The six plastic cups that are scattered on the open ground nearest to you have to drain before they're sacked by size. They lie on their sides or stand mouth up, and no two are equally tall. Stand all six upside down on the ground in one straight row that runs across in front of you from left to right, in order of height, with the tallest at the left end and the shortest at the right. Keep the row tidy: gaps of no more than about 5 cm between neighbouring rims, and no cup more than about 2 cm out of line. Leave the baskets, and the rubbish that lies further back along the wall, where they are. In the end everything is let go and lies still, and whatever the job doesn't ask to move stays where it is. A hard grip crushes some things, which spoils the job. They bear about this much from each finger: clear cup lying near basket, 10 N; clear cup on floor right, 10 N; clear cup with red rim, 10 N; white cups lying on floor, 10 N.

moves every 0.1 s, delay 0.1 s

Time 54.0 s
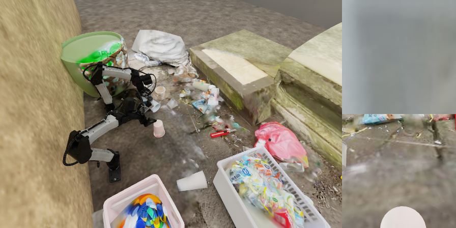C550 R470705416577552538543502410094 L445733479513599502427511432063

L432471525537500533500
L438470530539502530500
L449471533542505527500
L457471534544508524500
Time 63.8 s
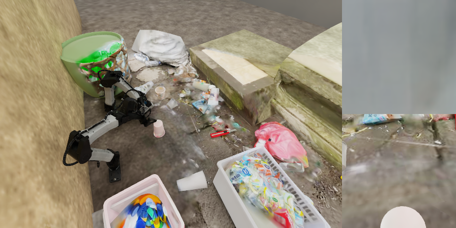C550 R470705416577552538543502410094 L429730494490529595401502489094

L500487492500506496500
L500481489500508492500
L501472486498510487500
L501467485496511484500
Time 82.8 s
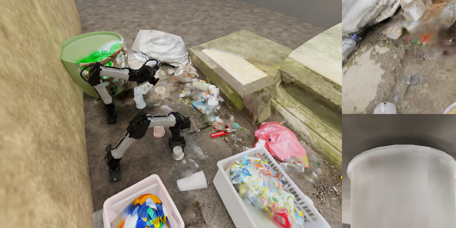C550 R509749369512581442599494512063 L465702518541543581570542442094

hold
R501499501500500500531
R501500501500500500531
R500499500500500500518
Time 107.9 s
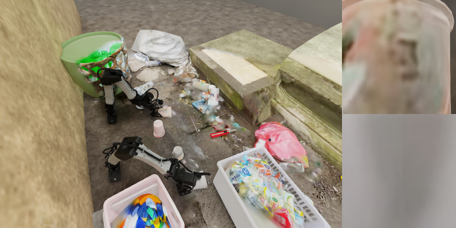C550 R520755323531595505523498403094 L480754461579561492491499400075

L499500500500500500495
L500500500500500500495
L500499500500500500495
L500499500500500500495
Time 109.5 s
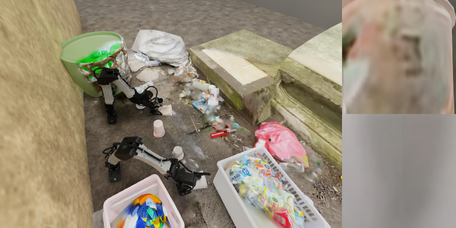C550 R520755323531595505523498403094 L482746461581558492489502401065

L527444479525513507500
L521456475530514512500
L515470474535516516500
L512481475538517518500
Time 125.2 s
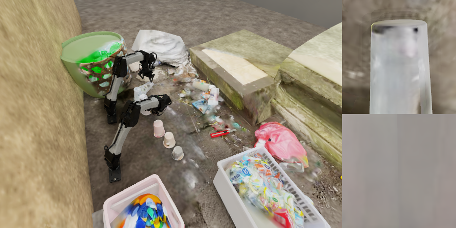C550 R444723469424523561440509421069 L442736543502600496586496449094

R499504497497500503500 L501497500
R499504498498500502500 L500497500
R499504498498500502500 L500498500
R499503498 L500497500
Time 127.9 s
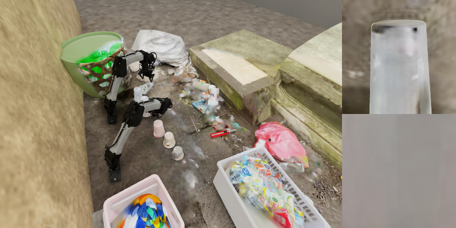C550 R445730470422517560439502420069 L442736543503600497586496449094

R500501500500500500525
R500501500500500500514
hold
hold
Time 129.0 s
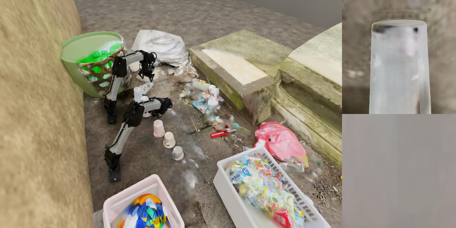C550 R445729470422517560439502420093 L442736543503600497586496450094

R518429478513506482500 L496553495490500508500
R527429466512509479500 L496552495490500508500
R538440448508514476500 L497547496491500507500
R543453437503517475500 L498543497492500506500
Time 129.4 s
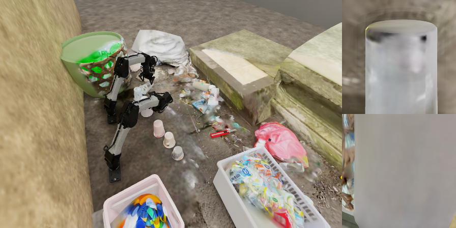C550 R449711466427519566438521425093 L442743543498600491587497450094

R537465429499518475500 L498538497493500506500
R530470426497518474500 L499535498494500505500
R520475423495517473500 L499530499495500504500
R515478420494517472500 L499527499496500503500
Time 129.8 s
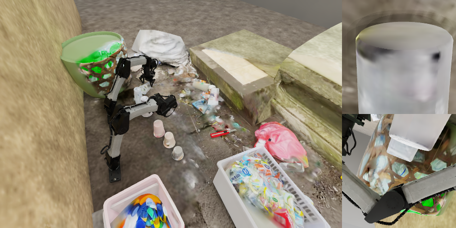C550 R462699445447531579431538439093 L441749542495599487587498450094

R508483418491517472500 L500524499497500503500
R503488417489516472500 L500523499497500503500
R493496417487516473500 L499523498496500503500
R487501418485515474500 L499523498496501503500
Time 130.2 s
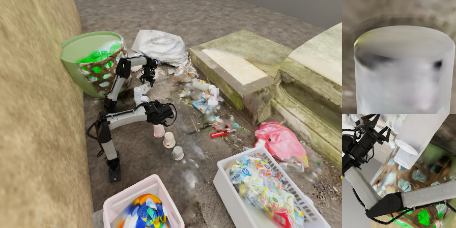C550 R466692420473545585431553450093 L441749542495599487587498450094

R481508425483514476500 L499523498496501503500
R479510432482513478500 L499523498496501503500
R481512449484509483500 L499523498496501503500
R484512461486507488500 L499523498496501503500
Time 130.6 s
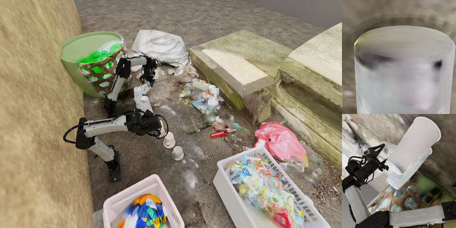C550 R461692399498558582436562455093 L441750542495599487587498450094

R491510476490503492500 L499521498496501503500
R495508484492502495500 L499513499
R497505489494501496500 L500504500
R498504491495501497500
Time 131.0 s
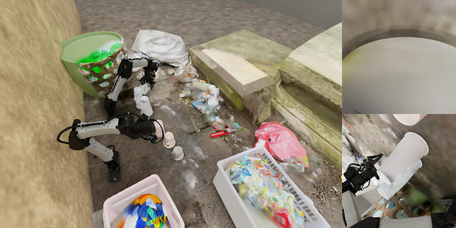C550 R458693393504563578438563453093 L441756541492598483587498450094

R498503491495502497500 L501498501
R498503491495502497500 L501498501
R498503491495502497500
R498502492496502497500
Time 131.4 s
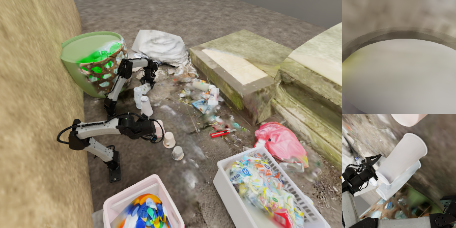C550 R458694393504563578439563452093 L441755542492598483587498450094

R498502492496502497500
R498502492496502497500
R498502492496502497500
R498502492496502497500
R498502492496502497500
R498501493496501497500
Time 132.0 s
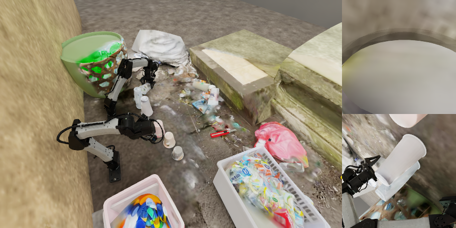C550 R458694392505564577439563452093 L441755542493598484587498450094

R499501495497501498500
R499501497
R500501498
hold
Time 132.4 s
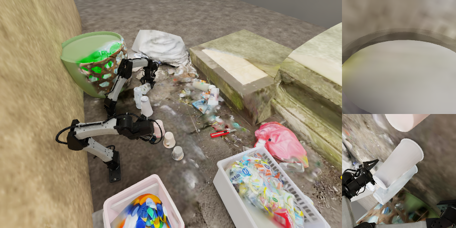C550 R458694391507565575439563451093 L441755542493598484587498450094

hold
L499500499500500500495
L499500499500500500495
L499501499500500501495
L499500499500500501495
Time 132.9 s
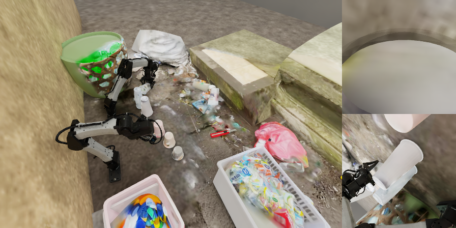C550 R458694391507566575439563451093 L441755542493598484587498450089

L499500499500500500495
L499500499500500500495
L499501499500500500495
L499501499500499501495
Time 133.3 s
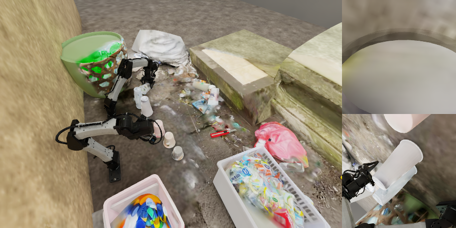C550 R458694391507566575440563451093 L441755542493598484587498450082

L499501499500499501495
L499501499500499501495
L499500499500499500495
L499501499500499500495
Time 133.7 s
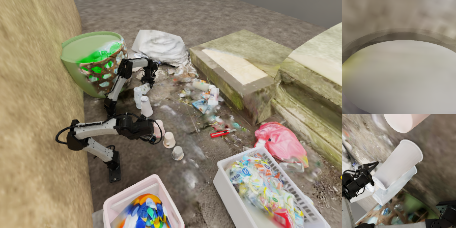C550 R458694391507566575439563451093 L441755542493598484587498450075

L499501499500499501495
L499501499500499501495
L499500499500499500495
L499500499500499500495
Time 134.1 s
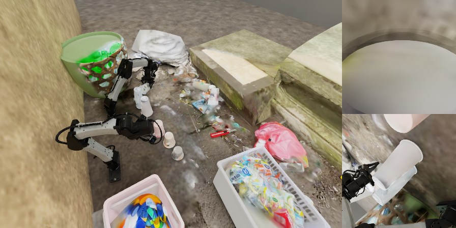C550 R458694391507566575439563451093 L441755542493598484587498450069

L499500499500499501495
L499501499500499501495
L499500499500499500495
L499501499500499500509
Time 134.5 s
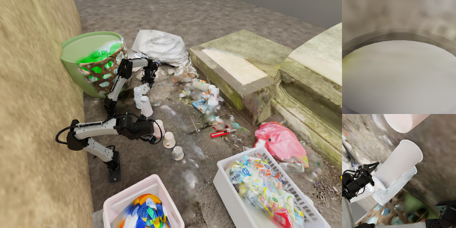C550 R458694391507566575439563451093 L441755542493598484587498450066

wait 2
L500493499501500500500
L500486499503500499500
L507468499507502497500
L514451500511504496500
L529435497519509495500
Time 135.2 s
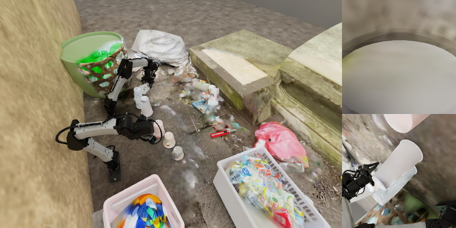C550 R458694391507566575439563451093 L442754542493598484586498450066

L545423492526514495500
L556427483531517495500
L559438478534518494500
L557450477535515492500
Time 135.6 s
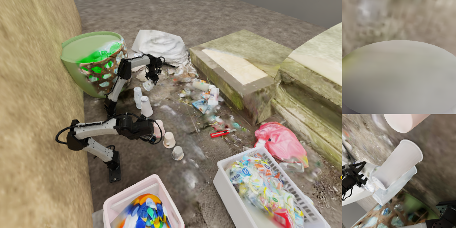C550 R458694391507566575439563451093 L457739537498600504576504436066

L557458479537512489500
L557460478537510484500
L558458475537509480500
L556453469536508475500
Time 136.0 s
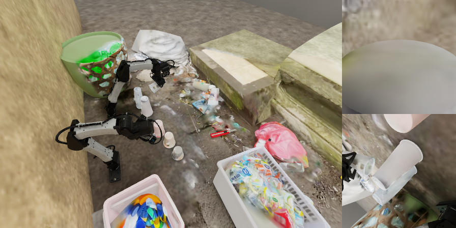C550 R458694391507566575439563451093 L473733523506595529562520424066

L556448466535506471500
L550445460532505468500
L546443456530504465500
L537443452526502462500
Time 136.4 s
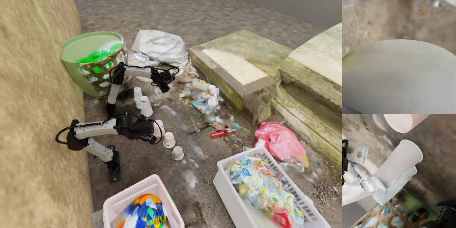C550 R458694391507566575439563451093 L487729506526583549552531420066

L530442449523501460500
L521441446520500457500
L514440444516499455500
L502442444512498454500
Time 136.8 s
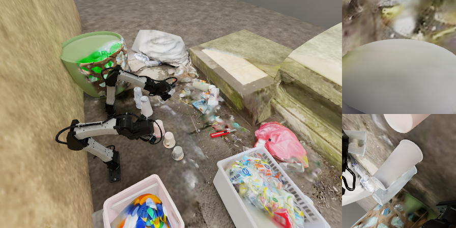C550 R458694391507566575439563451093 L493724485550564558549535420066

L495443445508497452500
L483447448503496452500
L476450451499495452500
L467456458495495453500
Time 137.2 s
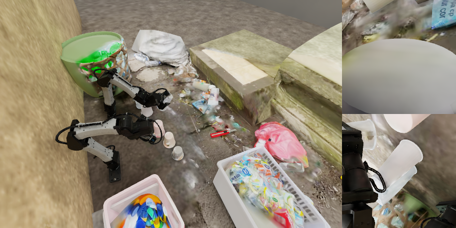C550 R458694391507566575439563451093 L490721464570542558551529419066

L462462463491494454500
L457471472488494457500
L454478478485493459500
L455486488483493463500
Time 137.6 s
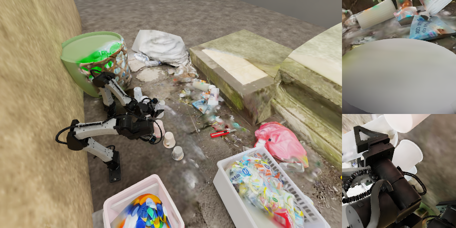C550 R458694391507566575439563451093 L478723449581522554552515416066

L458493495482493466500
L465504502484493473500
L470514505487494480500
L478513507491494486500
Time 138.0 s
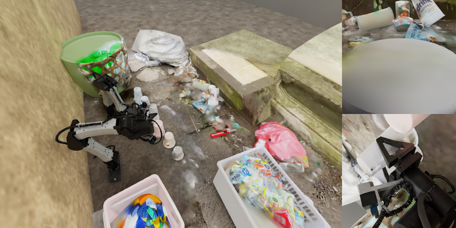C550 R458694391507566575439563451093 L467729445584510553553501415066

L485511506493494489500
L490505505494495491500
L492502505495495493500
L492495505495496493500
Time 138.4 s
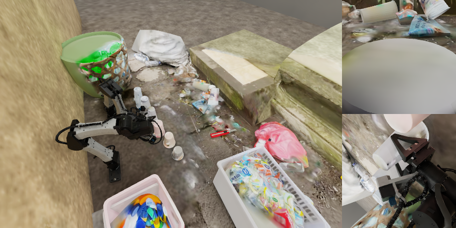C550 R458694391507566575439563451093 L464737445584509554554500416066

L492492505495496493500
L493492504495496493500
L493492504495496493500
L493492504495496493500
L493492504495496493500
L493492504495496493500
L493492504495496493500
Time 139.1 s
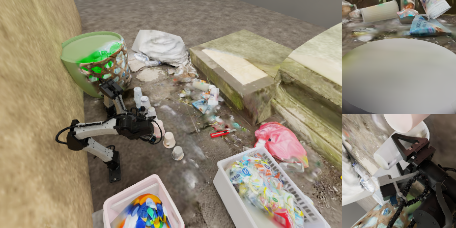C550 R458694391507566575439563451093 L464737445583508555555499416066

L494493504496497494500
L495495503497498495500
L498496502498499497500
L499498501
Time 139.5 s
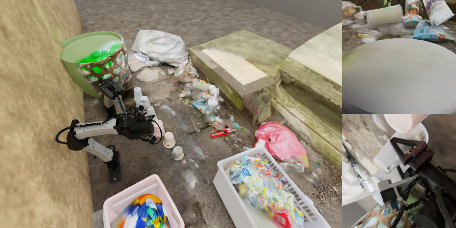C550 R458694391507566575439563451093 L463735446582506557557494418066

hold
hold
L500502500
L500505499500500501500
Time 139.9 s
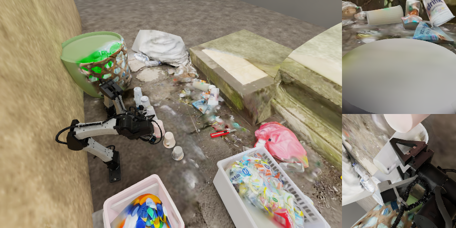C550 R458694391507566575439563451093 L463735446582506557557493418066

L501507499
L501508499501500502500
L502510498502500503500
L503509497502500503500
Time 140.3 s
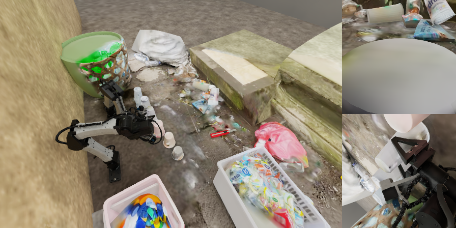C550 R458694391507566575439563451093 L462737446582506557557494418066

L504508497502500502500
L504508496502500502500
L505507496
L505506495501500502500
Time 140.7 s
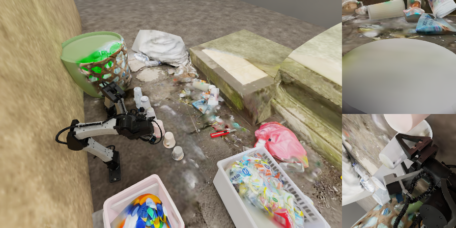C550 R458694391507566575439563451093 L462740446581507558558497418066

L500500500500500500500
hold
hold
hold
L500500500500500500528
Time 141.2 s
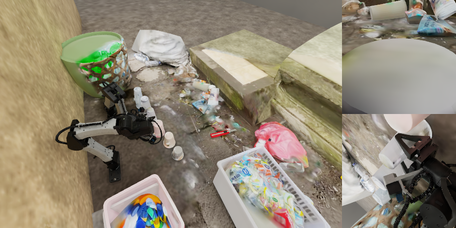C550 R458694391507566575439563451093 L462740446581507558559496419066

L500500500500500500528
L500500499500500500516
hold
hold
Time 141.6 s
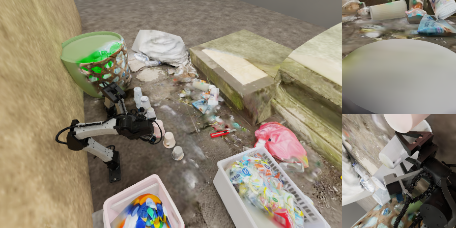C550 R458694391507566575439563451093 L462740446581507558559496419093

hold
L501497499
L501494499
L502486499
L503478499
L503465498
L504459498
L507453498501501502500
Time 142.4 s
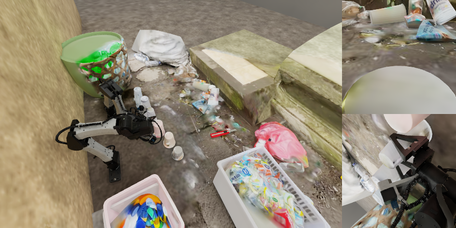C550 R458694391507566575439563451093 L462734446581506558559495419094

L510450497502502504500
L518447498504505508500
L525448498505508511500
L534452500507512517500
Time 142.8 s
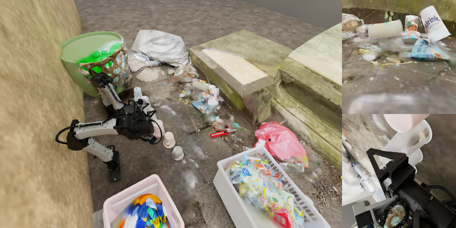C550 R458694391507566575439563451093 L464719445581505558558492419094

L538457501508516521500
L540464504508521525500
L538470507507525528500
L534483509505529529500
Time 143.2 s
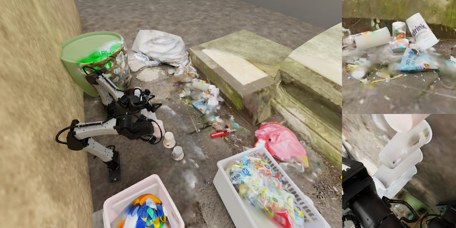C550 R458694391507566575439563451093 L477701448585515550550499414094

L529492508502532529500
L520508507498534528500
L514516505494535526500
L506525501491533522500
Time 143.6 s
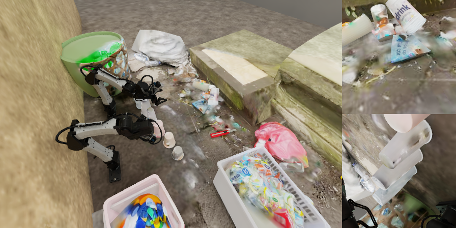C550 R458694391507566575439563451093 L487699456587537531530509405094

L502528497490532518500
L500524491491527512500
L500517489492523508500
L499507487495517504500
